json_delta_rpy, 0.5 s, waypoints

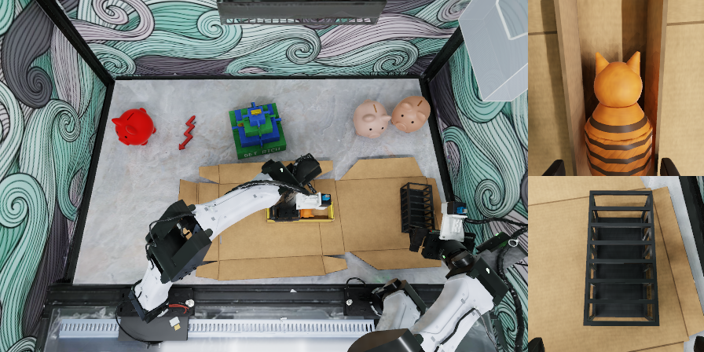R 175 -428 108, 61 -7 -79, -12 -99 0, 95. L 251 -61 55, 0 -17 -99, -100 -1 0, 60. Camera 39 10 893, 35 0 -94, 0 -100 0

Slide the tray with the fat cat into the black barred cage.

{"right": {"position": {"x": 0.0, "y": 0.3, "z": -0.1}, "rotation": {"roll": 0.1, "pitch": 0.0, "yaw": 0.0}, "grip": 0.98}, "left": {"position": {"x": -1.5, "y": 27.2, "z": 6.7}, "rotation": {"roll": -7.5, "pitch": -0.3, "yaw": -0.9}, "grip": 0.84}}
